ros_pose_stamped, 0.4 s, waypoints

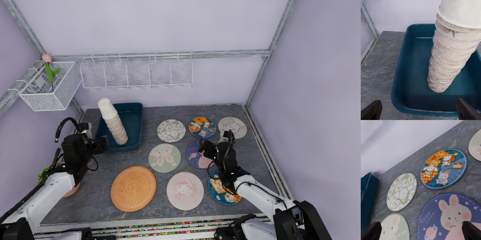R 361 -216 145, 90 16 -40, -9 -83 -54, 93. L 398 314 180, 89 6 -45, 8 -100 3, 85. Camera -63 -49 818, 65 -4 -76, -6 -100 0
right_pose: {position: {x: 0.3608, y: -0.2161, z: 0.1451}, orientation: {x: -0.815, y: 0.190, z: -0.503, w: 0.216}}
right_gripper: {position: 0.0926}
left_pose: {position: {x: 0.3980, y: 0.3144, z: 0.1803}, orientation: {x: -0.850, y: -0.042, z: -0.524, w: 0.007}}
left_gripper: {position: 0.0848}

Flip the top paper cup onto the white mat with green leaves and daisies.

right_pose: {position: {x: 0.3509, y: -0.1347, z: 0.2134}, orientation: {x: -0.700, y: 0.312, z: -0.432, w: 0.475}}
left_pose: {position: {x: 0.4043, y: 0.2924, z: 0.2566}, orientation: {x: -0.876, y: 0.009, z: -0.483, w: -0.007}}
left_gripper: {position: 0.0836}
